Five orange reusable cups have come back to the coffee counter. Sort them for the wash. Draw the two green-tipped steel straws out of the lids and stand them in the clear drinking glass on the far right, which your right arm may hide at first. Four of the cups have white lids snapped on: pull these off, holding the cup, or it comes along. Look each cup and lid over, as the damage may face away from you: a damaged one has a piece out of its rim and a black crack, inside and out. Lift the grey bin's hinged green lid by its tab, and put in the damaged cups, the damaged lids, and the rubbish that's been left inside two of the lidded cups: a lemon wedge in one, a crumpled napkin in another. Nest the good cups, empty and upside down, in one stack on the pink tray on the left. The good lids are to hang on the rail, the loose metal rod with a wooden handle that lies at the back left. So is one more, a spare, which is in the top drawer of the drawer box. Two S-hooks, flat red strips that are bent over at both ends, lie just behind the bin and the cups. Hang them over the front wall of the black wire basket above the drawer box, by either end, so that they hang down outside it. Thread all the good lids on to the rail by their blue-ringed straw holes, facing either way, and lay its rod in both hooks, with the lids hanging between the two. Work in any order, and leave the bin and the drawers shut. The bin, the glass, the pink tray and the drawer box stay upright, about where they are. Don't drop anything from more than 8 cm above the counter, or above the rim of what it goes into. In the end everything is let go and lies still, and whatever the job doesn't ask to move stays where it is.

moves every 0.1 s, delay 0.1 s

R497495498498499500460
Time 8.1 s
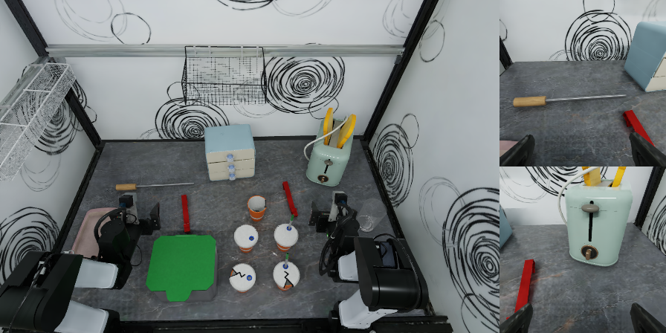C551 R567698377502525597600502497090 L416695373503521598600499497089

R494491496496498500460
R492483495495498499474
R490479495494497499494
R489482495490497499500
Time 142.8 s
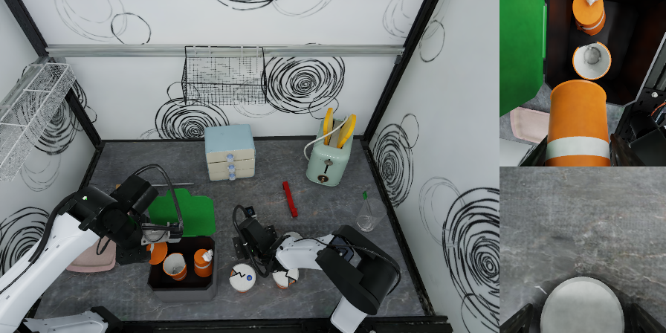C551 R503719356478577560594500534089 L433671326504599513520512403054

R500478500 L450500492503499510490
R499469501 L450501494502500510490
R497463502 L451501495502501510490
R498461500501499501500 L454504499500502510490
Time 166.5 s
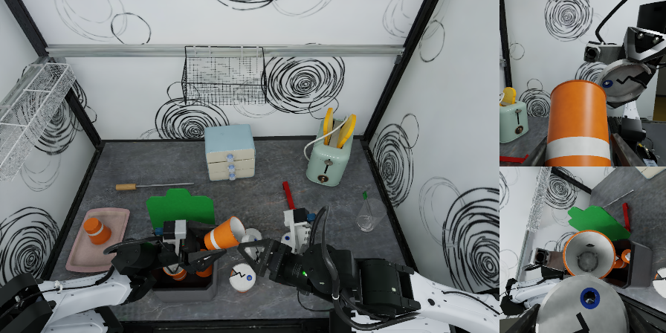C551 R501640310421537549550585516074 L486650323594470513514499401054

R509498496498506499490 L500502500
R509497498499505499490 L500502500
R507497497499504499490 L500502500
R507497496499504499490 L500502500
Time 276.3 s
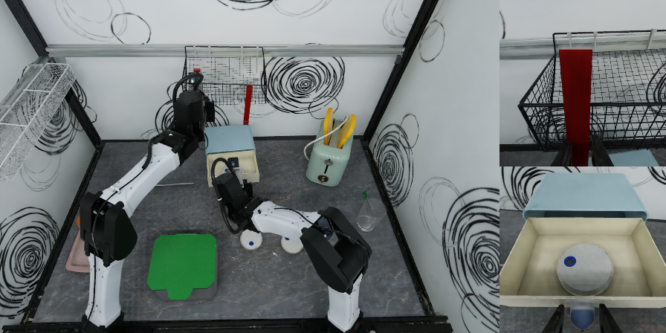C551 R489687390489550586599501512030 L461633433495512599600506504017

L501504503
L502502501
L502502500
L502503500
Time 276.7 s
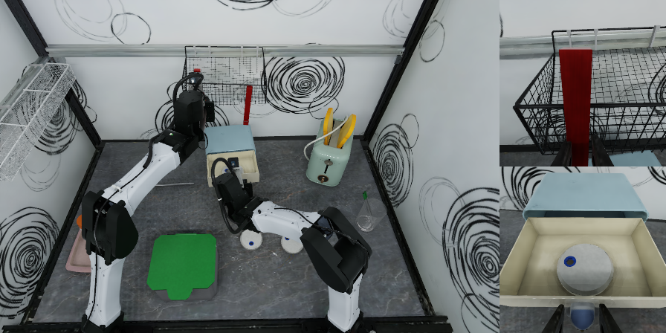C551 R489687390489550586599501512030 L461634434495512599600507504017

L502505500
L501505500
L502505500
L502505500
L501505500
L502505500
L502505500
L502505500
L502511499
L501517498
L501518498
L501519496
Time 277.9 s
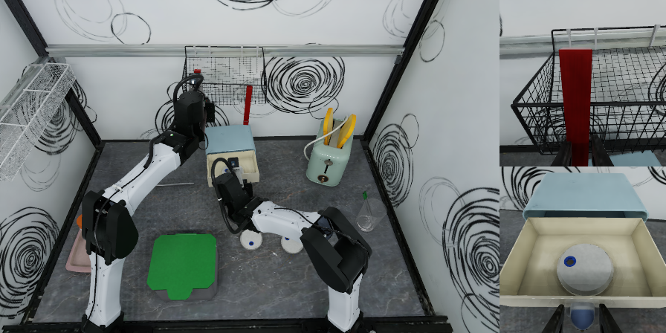C551 R489687390489550586599501512030 L461636434495513599600507504017

L501510495
L500512494
L500512493
L500513493497501501490
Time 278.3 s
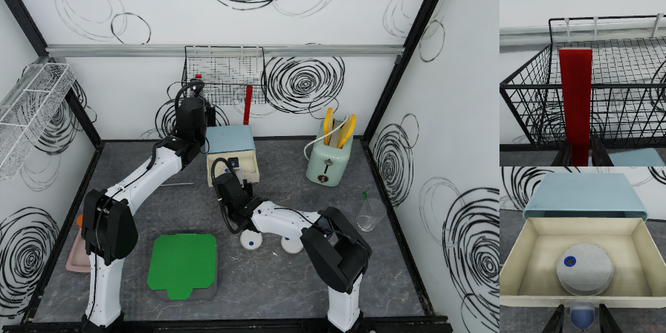C551 R489687390489550586599501512030 L461639435496511599600506504017

L500513493497501501490
L500514492497501501490
L500513492497501501490
L500510493497501501490
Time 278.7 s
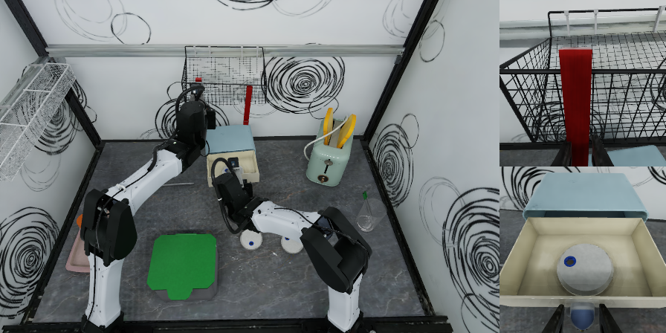C551 R489687390489550586599501512030 L461642434496511599600506504017

L500506494497501501490
L500505494497501501490
L500505494497501501490
L500505494497501501490
L500505494497501501490
L500505494497501501490
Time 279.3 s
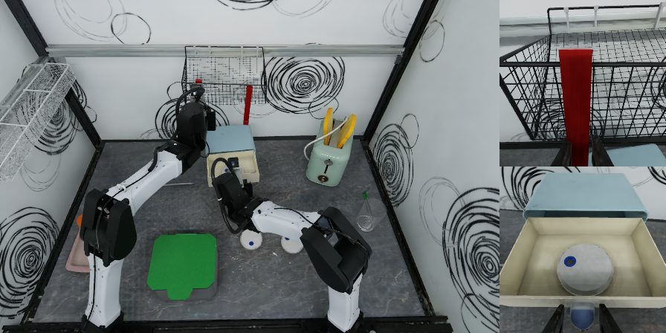C551 R489687390489550586599501513030 L461642434496511599600506504017

L500504494497501501490
L500501495
L501498496
L501497497
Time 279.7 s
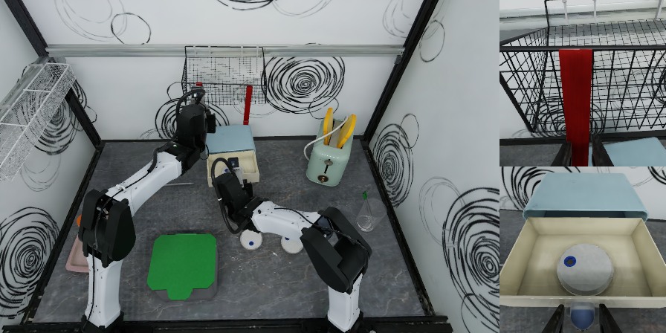C551 R489687390489550586599501513030 L461645433496513599600507503017

L500496497
L501496497
L501496497
L501496497
L500496497
L501496497
L501496497
R500500500500500500521 L500496497500500500528
R500500500500500500521 L501496497500500500528
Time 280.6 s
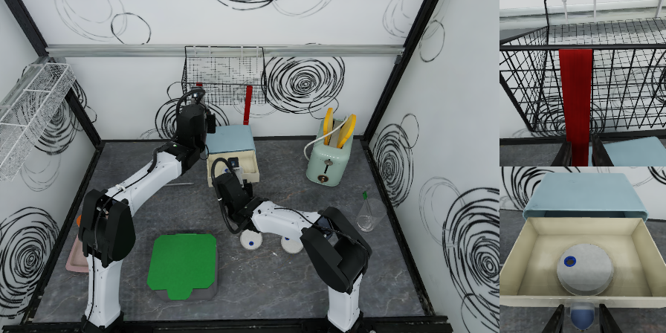C551 R489688390489550586599501513030 L461645433496514599600508503019

R500500500500500500519 L501496497500500500523
R498496502 L500495497
R497494503503500503500 L500495497
R497494503503500503500 L501495497
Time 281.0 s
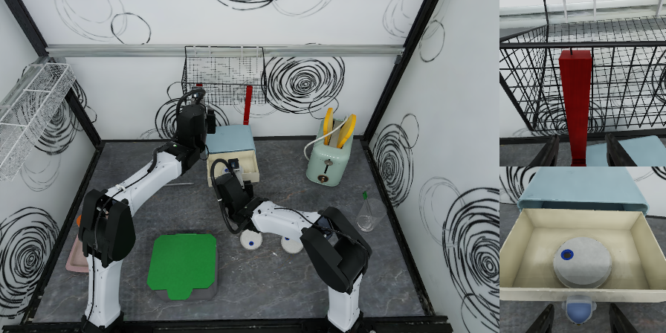C551 R490689390490553584599498512049 L461645433496514599600508503044

R497494503503500503500 L501495497
R497494503503500503500 L501494497
R498492494503500503500 L502495487
R499490484503500503500 L503495477
R500484478502500502500 L502494465
R499474478502500503500 L504487457503500498500
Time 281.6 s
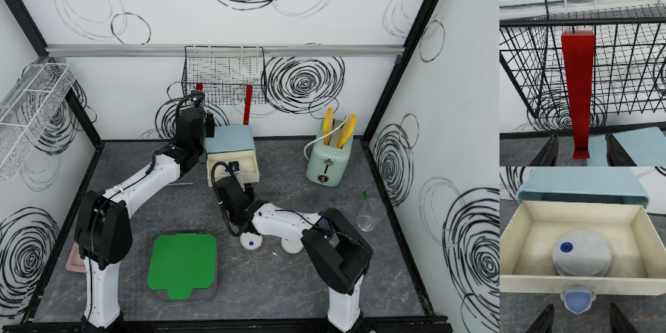C551 R490690387490553584599498514049 L460648430496518598600510502044

R500475485502501503500 L504482464505500497500
R504471492499503502500 L495484472504500498500
R505467497496503500500 L488490478503500499500
R502456501494503499500 L481504484498503503500
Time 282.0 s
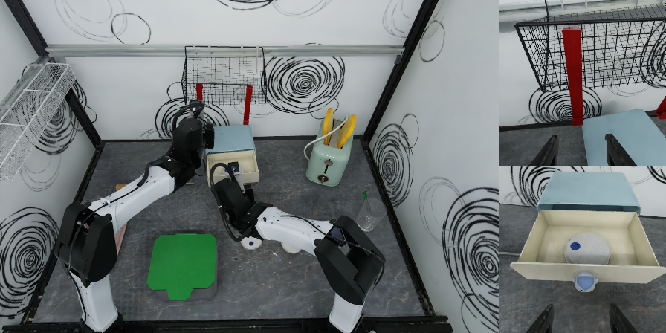C551 R489684382488553584599500514049 L461647418499518598599510499044

R500444503494502501500 L478510490495506506500
R501453500494501501500 L479507497495507506500
R505466503492501499500 L476514497491510510500
R507476507489501497500 L475522496488514512500
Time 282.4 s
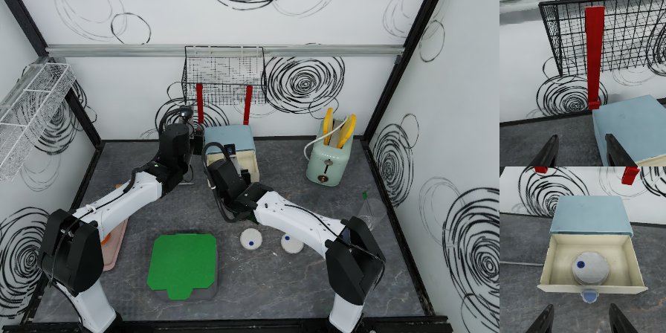C551 R487668384488555582599502514049 L454649415501522597599514495044

R505484507491501498500 L483520495490512511500
R502500516490501497500 L481523495488513512500
R502517522487500495500 L482525494486516513500
R499526533486500496500 L480527493485518514500
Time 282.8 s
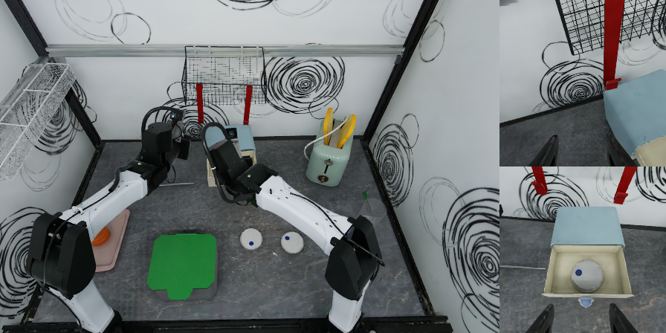C551 R488660387488560579599502513049 L445656415508534594596523483044

R500530537488500497500 L475526493485516514500
R500527529490499497500 L483519493488515512500
R498526526491498498500 L484518492488517512500
R496523527492497498500 L481517494487518513500
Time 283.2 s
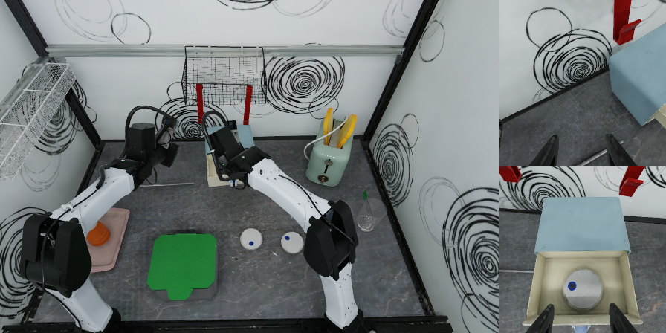C551 R488668399492569572599501511049 L436665413515550585589531467044

R496518524494498499500 L475520496485519515500
R498516519495498499500 L474526496484519516500
R500512509496499499500 L475536495481520517500
R499507505498499499500 L476543492479521517500
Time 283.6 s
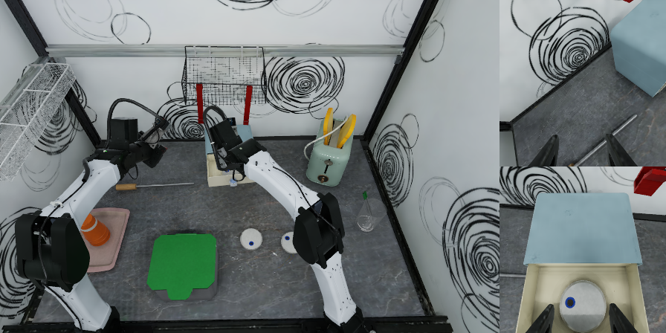C551 R488672405491572568599501512049 L426668412519562577578538451044

R499503503 L474542491478521516500
R499503504 L473540490479521516500
R499503504 L472538488479521516500
R499503504 L472539487478521516500
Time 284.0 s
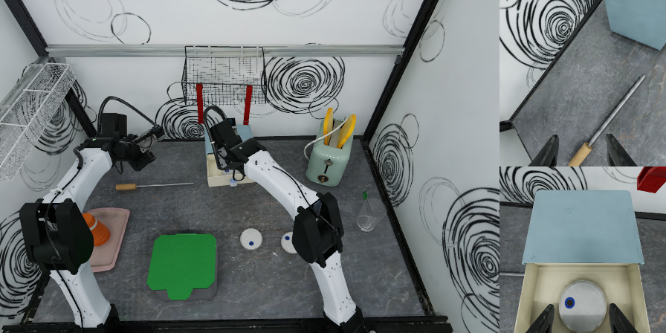C551 R488673405491573568599501512049 L416678412518577561562539432044

R499503504 L471540486478520516500
R499503504 L470541485477520516500
R499503503 L467542483477519516500
R500504502 L465541483477519516500
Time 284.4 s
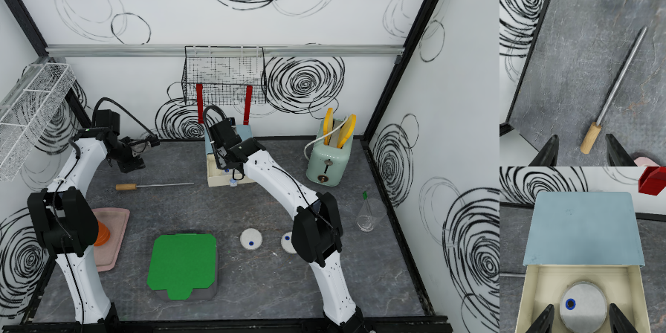C551 R487673406491573568599501512049 L406686411515589543543534416044

R501503501 L474532484481514512500
L477529483482512511500
L480526484484511510500
L480525486485510509500
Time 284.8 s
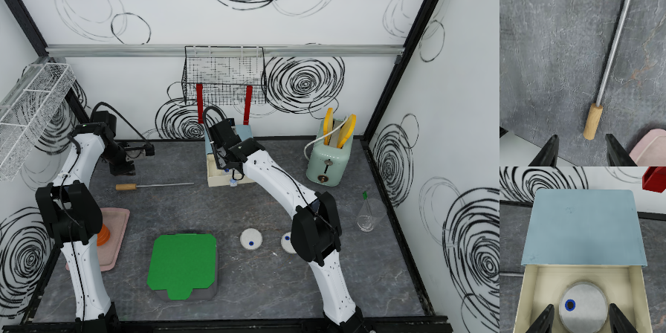C551 R487674406491573567599500512049 L398694409509595529527526407044

L484522487487507507500
L486521487488506506500
L488519488489505505500
L488518490490505505500
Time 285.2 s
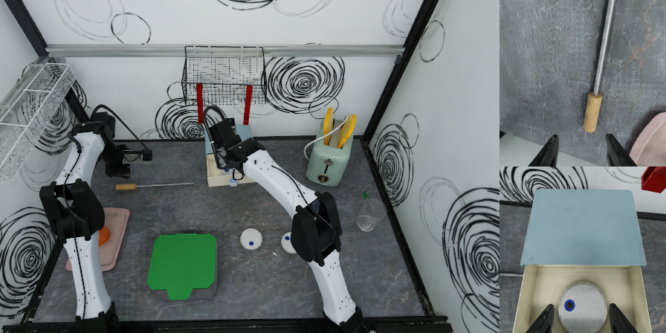C551 R487674406491573567599500512049 L394697408504597522519521404044

L489518491490504504500
L489518490490503504500
L490517491491503503500
L490517490491503503500
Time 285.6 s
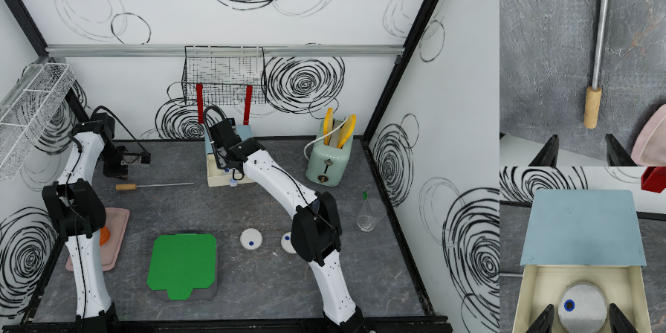C551 R487674406491573567599500512049 L391699408501598518514518403044

L490517491491503503500
L493515491492502502500
L495514491492501501500
L497512491493500501500
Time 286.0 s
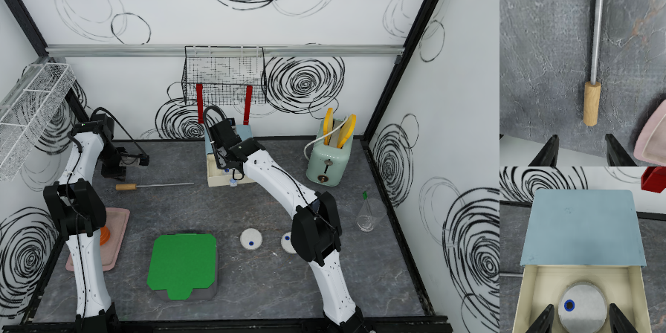C551 R487674406491573567599500512049 L389701408499599516511516402044

L498512492493500501500
L498512492493500500500
L498512492494500500500
L499512492494500500500
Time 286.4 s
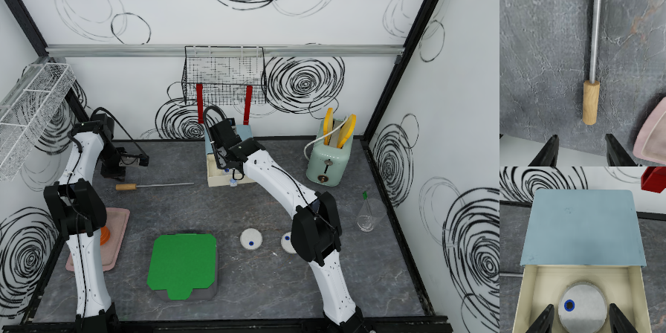C551 R487674406491573567599500512049 L389701408498599516511516402044

L499512492494500500500
L499513492494500500500
L499513492494500500500
L499512492494500500500
L499513492494500500500
L499513492494500500500
R500505501497500500540 L499517493493500500500
R500511502494500500540 L500522494493500500500
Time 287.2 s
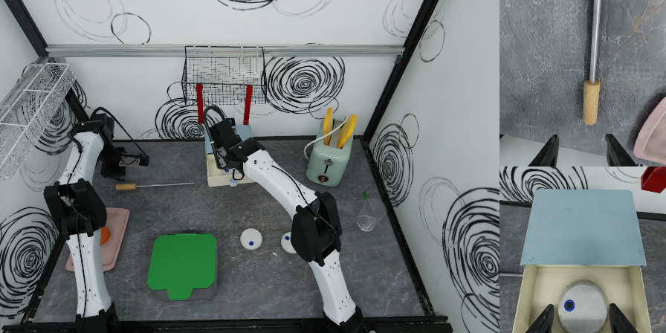C551 R487674406491573567599500512059 L389701408498599516511516402044

R500521504490500499521 L502530495492501499500
R502529503486500498500 L503536496491501499500
R503532500485500497500 L504539496491502499500
R504531496485500497500 L504538495491502499500
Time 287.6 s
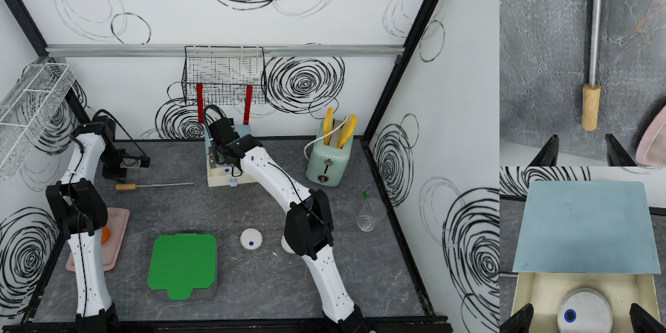C551 R486679410491578562599501513089 L389705408499599513510514401044

R504521492489500498500 L504528495493501499500
R503515491491500499500 L503526494493501499500
R503511492492501499500 L503526494492501499500
R502508495494501500500 L503526493492501499500
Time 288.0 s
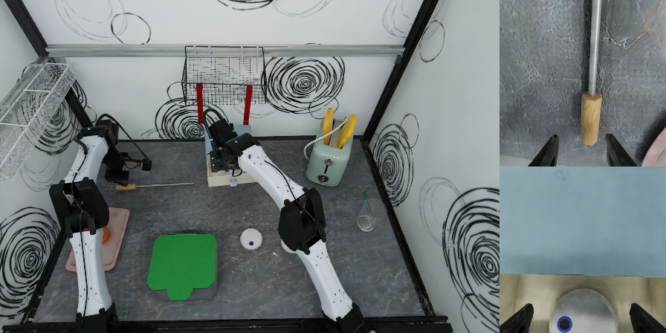C551 R487686409492584554599500514089 L389709409499599512510512401044

R503510495494501499500 L503527492492501499500
R505512494493501499500 L503522492492501500500
R504511495494502499500 L503521493493501500500
R503509495495502499500 L503521492492500500500
